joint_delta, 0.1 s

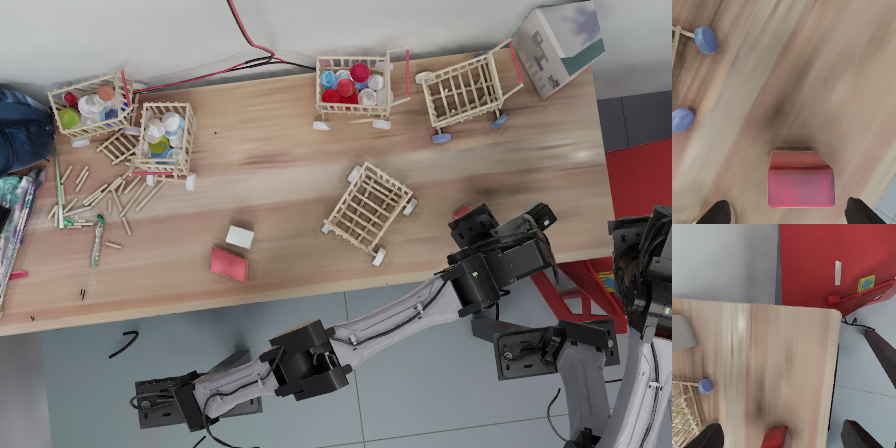R joints -21 53 66 -80 7 66, 164 -389 227, 33 -24 -92, -95 -7 -32, 68. L joints -73 135 126 -56 -18 -5, 220 -203 116, 42 -28 -86, -84 -48 -26, 67. Camera 162 63 1474, 7 -2 -100, -13 -99 1

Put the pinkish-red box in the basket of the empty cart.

R500500500500500500501 L501499495498499501501
